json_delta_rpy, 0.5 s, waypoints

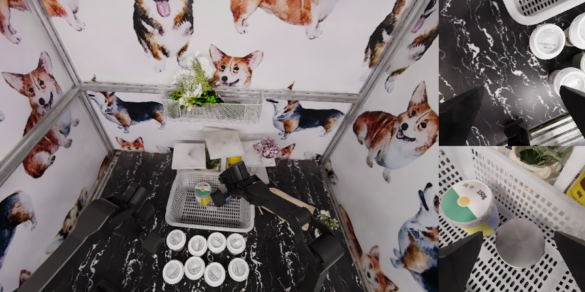R 403 -47 113, 52 41 -75, 62 -78 0, 78. L 166 224 191, 18 -9 -98, -47 -88 0, 82. Camera -91 -11 893, 69 -1 -72, 1 -100 3

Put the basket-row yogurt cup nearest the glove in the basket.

{"right": {"position": {"x": -7.2, "y": 0.3, "z": 9.5}, "rotation": {"roll": -0.3, "pitch": 0.8, "yaw": -0.1}}, "left": {"position": {"x": 0.0, "y": 0.0, "z": 0.1}, "grip": 0.97}}
